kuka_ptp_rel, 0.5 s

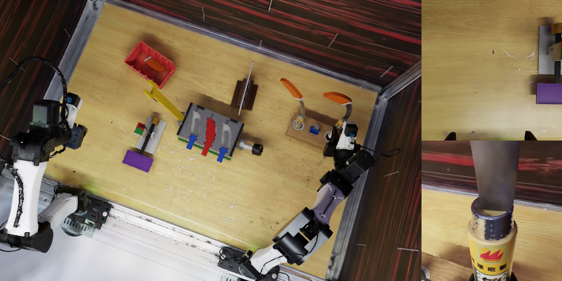R joints -26 111 68 15 -38 -16, 511 -430 146, 88 26 -38, 27 -96 -4, 22. L joints 10 62 76 -80 5 10, 215 332 263, 41 0 -91, 0 -100 0, 50. Camera 69 -144 1469, 20 7 -98, 33 -94 0

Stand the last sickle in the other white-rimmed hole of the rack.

R: PTP_REL {A1 -0.07, A2 0.06, A3 0.18, A4 -0.10, A5 -0.14, A6 -0.17}
R: GRIP(0.0)
